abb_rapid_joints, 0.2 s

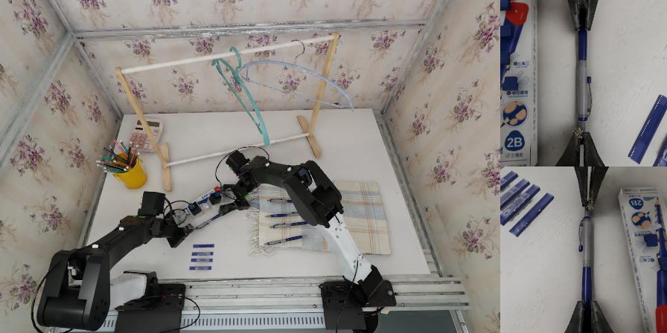R joints 42 138 98 -40 -47 -76, 271 106 14, -39 62 -68, 84 54 1, 8. L joints -5 71 21 -20 27 47, 207 210 22, 27 -47 -84, -85 -53 2, 5. Camera -129 -7 923, 54 1 -84, -1 -100 -2
T_ROB_R: MoveAbsJ [42.0,137.5,97.6,-39.6,-46.7,-76.0], vmax, fine, tool0;
T_ROB_R: g_MoveTo 8.4;
T_ROB_L: MoveAbsJ [-5.3,70.8,21.0,-20.0,26.6,47.4], vmax, fine, tool0;
T_ROB_L: g_MoveTo 5.0;

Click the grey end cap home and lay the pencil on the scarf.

T_ROB_R: MoveAbsJ [42.2,137.4,97.2,-40.7,-44.7,-75.5], vmax, fine, tool0;
T_ROB_R: g_MoveTo 0.0;
T_ROB_L: MoveAbsJ [-1.9,70.7,15.7,-14.1,31.3,50.1], vmax, fine, tool0;
T_ROB_L: g_MoveTo 0.0;
